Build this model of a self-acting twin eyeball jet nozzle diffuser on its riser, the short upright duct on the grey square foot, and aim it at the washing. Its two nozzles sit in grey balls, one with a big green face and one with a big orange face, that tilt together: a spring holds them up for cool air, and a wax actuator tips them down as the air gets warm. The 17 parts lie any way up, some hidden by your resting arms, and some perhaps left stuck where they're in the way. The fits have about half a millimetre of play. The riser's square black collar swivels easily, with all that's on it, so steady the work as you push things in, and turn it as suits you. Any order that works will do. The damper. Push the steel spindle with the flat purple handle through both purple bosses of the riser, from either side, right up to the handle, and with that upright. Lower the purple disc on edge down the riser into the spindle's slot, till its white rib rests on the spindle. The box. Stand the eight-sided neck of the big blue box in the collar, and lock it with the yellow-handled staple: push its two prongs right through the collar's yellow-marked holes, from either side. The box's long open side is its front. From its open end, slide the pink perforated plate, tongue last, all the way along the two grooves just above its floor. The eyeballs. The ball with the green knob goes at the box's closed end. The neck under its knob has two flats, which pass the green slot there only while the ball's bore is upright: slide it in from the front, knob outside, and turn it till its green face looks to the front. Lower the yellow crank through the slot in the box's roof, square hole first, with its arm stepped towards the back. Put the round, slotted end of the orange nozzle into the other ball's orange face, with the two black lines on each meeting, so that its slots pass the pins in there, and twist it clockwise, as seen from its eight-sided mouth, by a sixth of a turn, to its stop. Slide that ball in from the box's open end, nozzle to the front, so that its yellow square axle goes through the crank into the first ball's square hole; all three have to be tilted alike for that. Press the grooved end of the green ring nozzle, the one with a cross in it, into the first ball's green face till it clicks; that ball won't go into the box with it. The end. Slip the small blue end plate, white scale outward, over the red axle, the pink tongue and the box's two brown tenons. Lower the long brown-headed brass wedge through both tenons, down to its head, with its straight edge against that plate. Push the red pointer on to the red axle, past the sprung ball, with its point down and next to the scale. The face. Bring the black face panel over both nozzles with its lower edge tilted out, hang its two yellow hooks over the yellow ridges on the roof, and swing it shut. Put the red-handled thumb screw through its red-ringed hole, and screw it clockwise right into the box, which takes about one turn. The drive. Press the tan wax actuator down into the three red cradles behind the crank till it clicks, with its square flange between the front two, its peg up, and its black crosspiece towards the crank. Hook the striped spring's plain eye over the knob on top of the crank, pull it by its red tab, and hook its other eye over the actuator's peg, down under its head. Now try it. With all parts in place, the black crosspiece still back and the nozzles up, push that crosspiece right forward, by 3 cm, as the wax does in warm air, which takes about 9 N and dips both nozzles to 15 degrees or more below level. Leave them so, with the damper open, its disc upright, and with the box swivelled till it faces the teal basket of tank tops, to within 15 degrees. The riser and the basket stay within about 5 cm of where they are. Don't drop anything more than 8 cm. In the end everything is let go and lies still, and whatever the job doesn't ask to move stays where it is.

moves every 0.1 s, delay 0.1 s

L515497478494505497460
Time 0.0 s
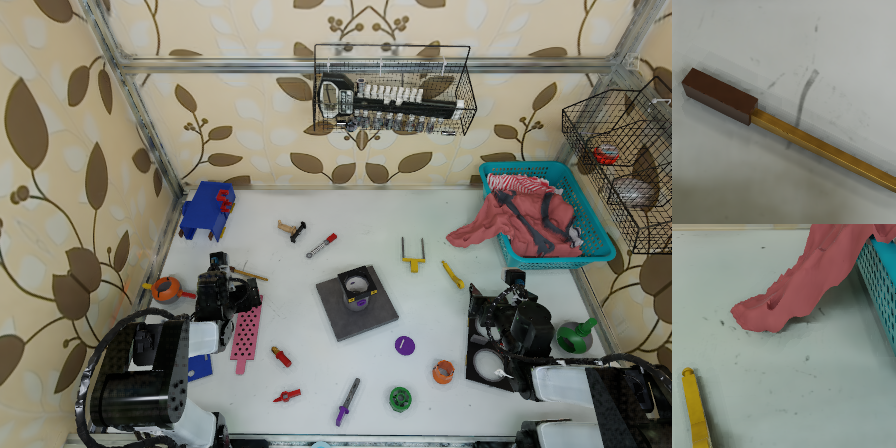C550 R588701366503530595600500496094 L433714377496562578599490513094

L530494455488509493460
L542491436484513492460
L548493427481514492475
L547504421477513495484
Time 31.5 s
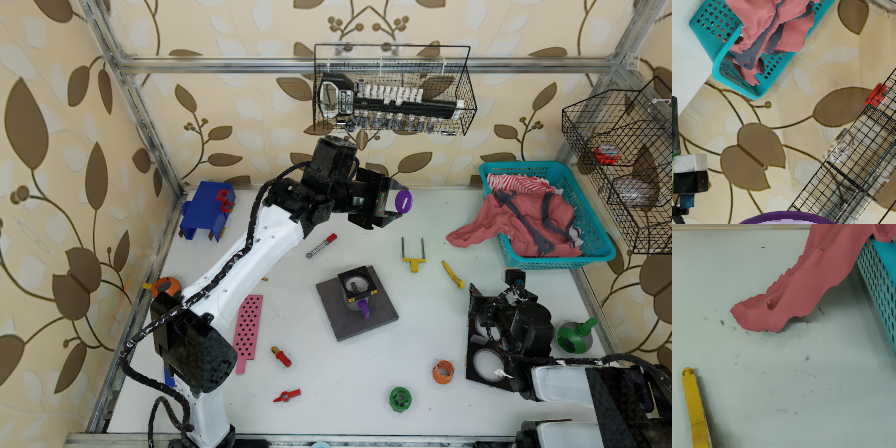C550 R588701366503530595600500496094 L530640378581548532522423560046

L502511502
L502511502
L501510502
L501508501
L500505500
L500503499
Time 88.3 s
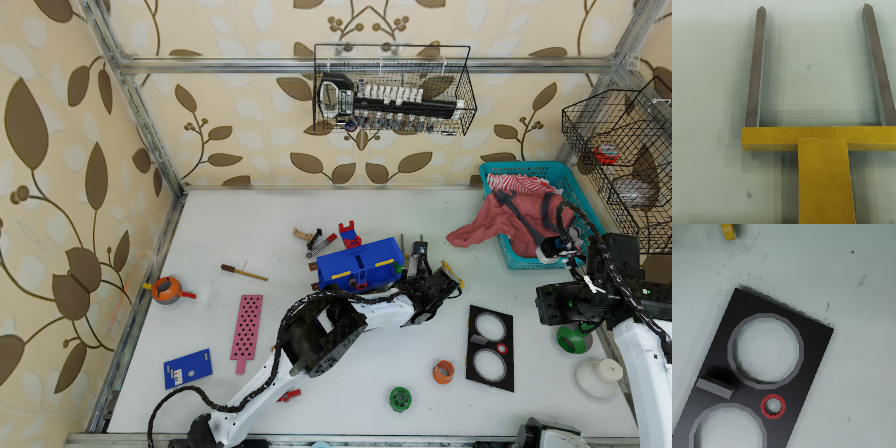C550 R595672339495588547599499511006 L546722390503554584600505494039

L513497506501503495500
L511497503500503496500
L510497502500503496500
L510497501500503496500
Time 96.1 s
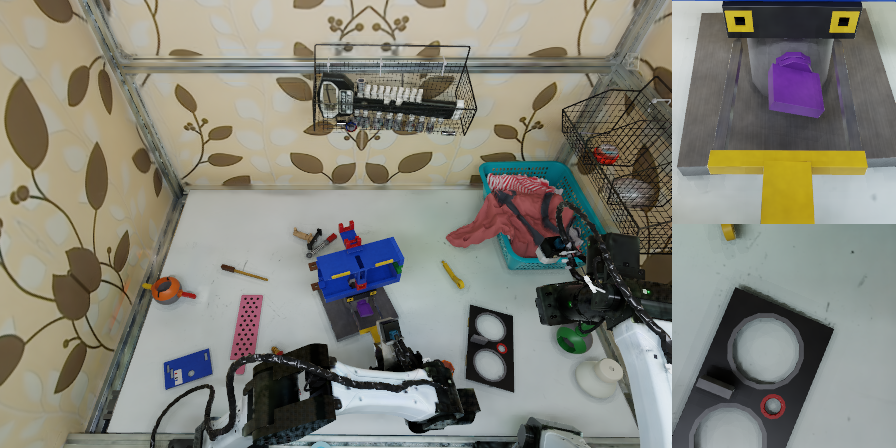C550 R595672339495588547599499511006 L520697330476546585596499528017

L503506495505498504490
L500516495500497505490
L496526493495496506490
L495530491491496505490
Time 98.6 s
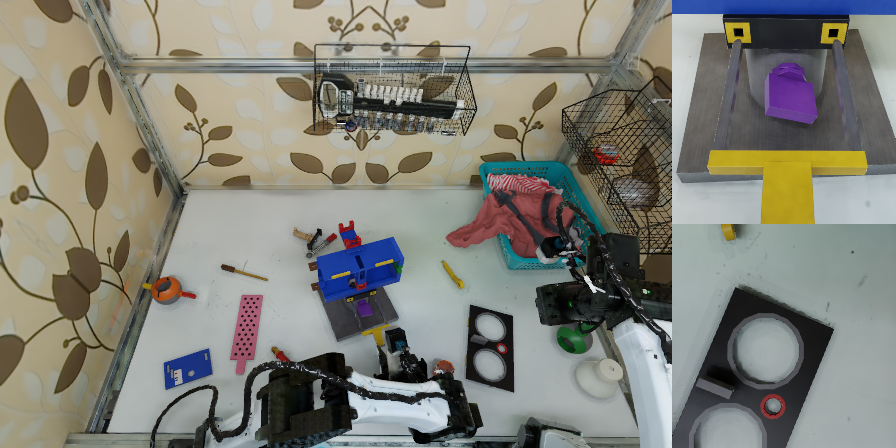C550 R595672339495588547599499511006 L520698329473542587596501530017

L499499504
L499498504
L500498504
L500498503
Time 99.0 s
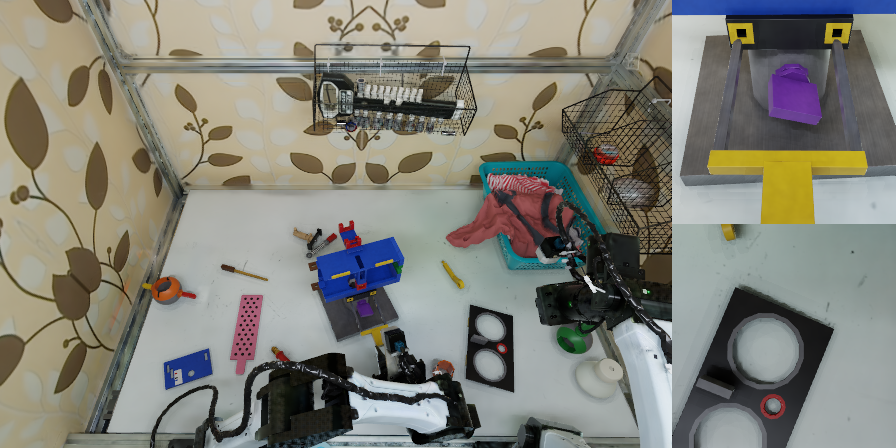C550 R595672339495588547599499511006 L520699329473541587596501529017

L500498503
L500498502
L500498501
hold
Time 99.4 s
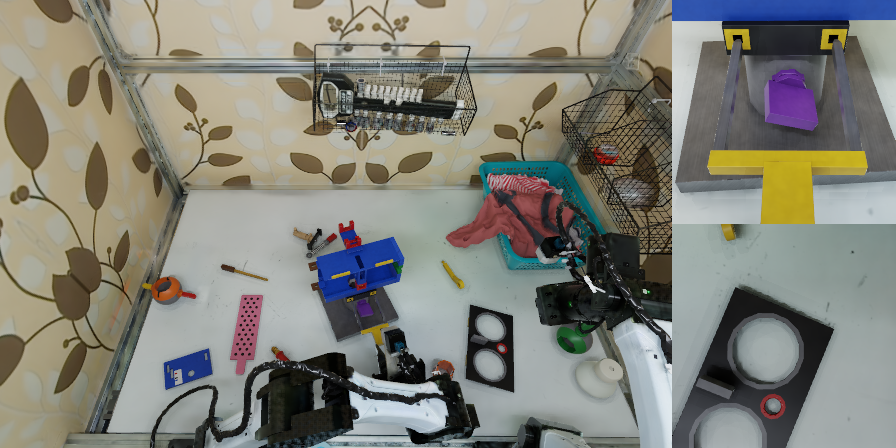C550 R595672339495588547599499511006 L520699330473539588596501529017

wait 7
L499498502
L499497503
L499498504
L499498504
L499498505
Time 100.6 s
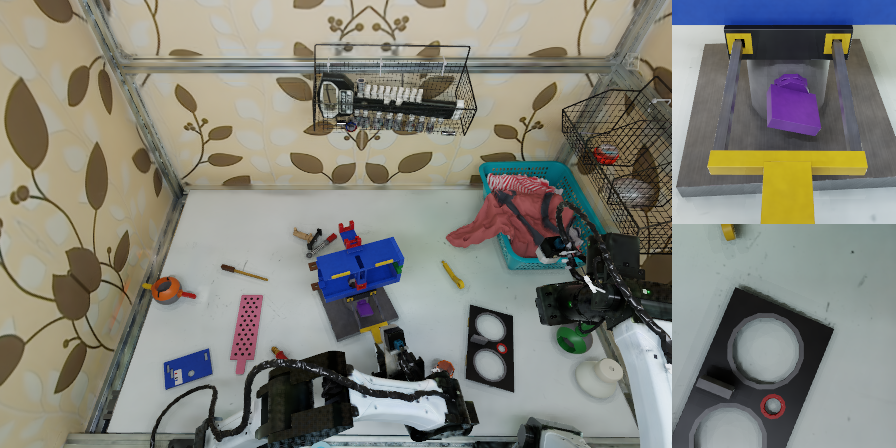C550 R595672339495588547599499511006 L519699331473539588596501529017

L499498505
L499498504
L499498502
L500498501
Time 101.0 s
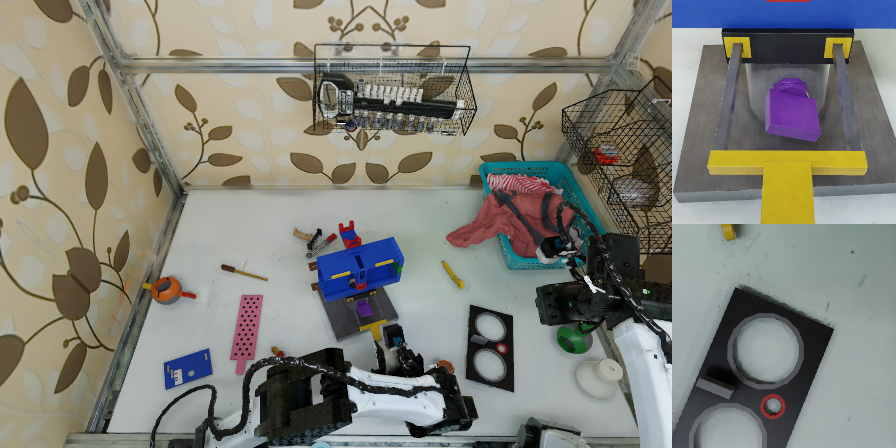C550 R595672339495588547599499511006 L519699332473540588596501530017

L500498500
L500498500
L500498500
hold
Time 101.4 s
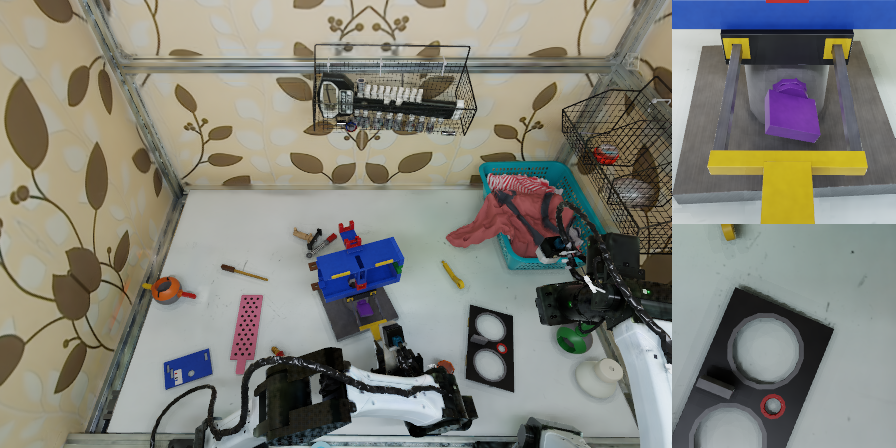C550 R595672339495588547599499511006 L519699332473540588596501529017

hold
L499499503
L499499506
L498499508
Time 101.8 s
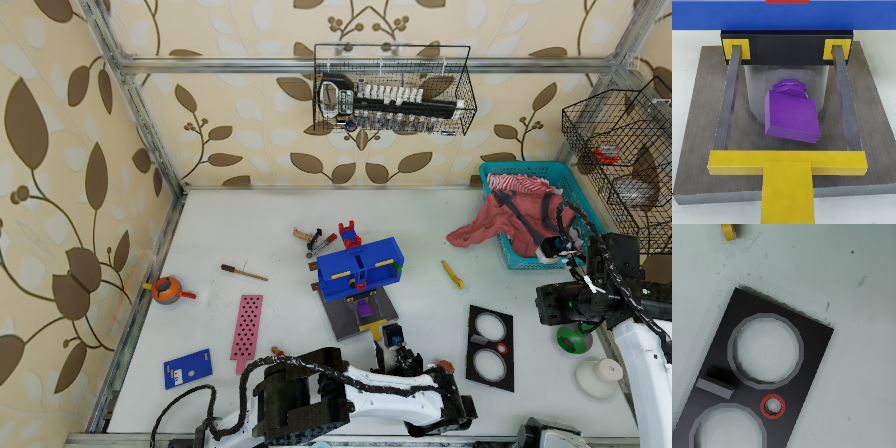C550 R595672339495588547599499511006 L519699332473540588596501529017

L498499509
L498499509
L499499508
L499499509
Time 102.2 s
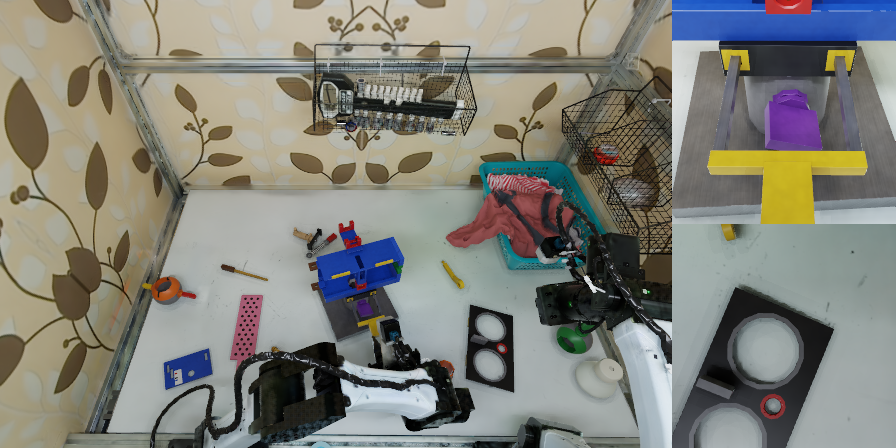C550 R595672339495588547599499511006 L518699335473540588596500529017

L498499509
L499499508
L499499509
L498500510
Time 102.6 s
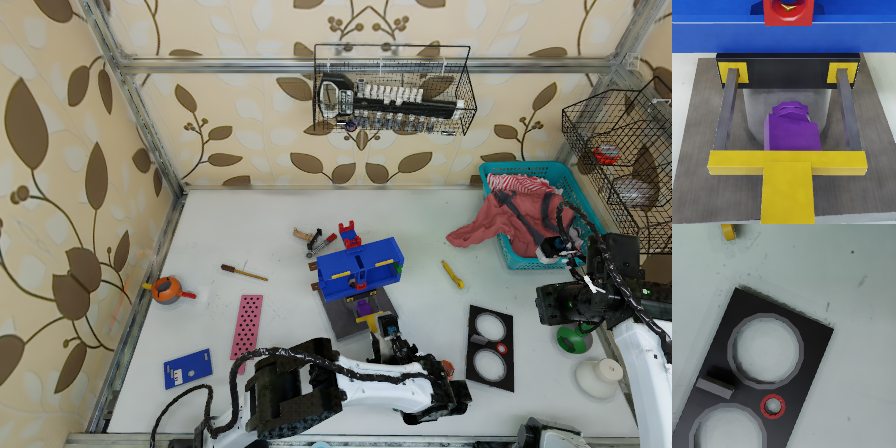C550 R595672339495588547599499511006 L517699337473540588596501529017

L498500509
L499500509
L499500509
L499499509
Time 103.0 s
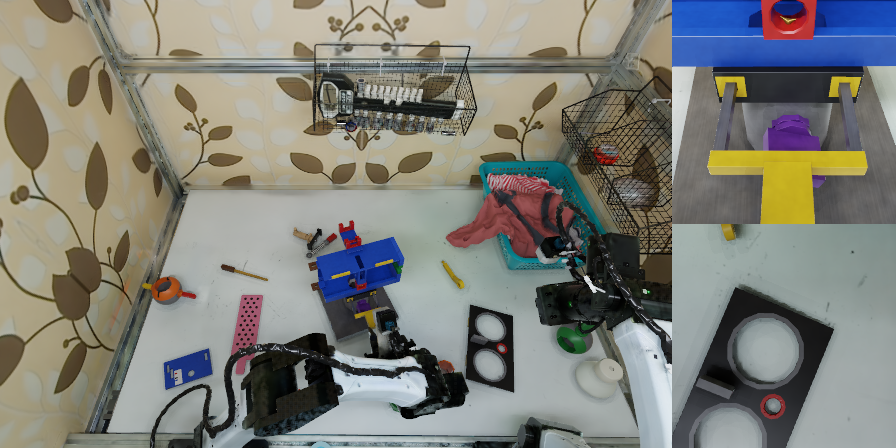C550 R595672339495588547599499511006 L517699339473540588596501529017

L499500509
L499500509
L499500509
L499500509
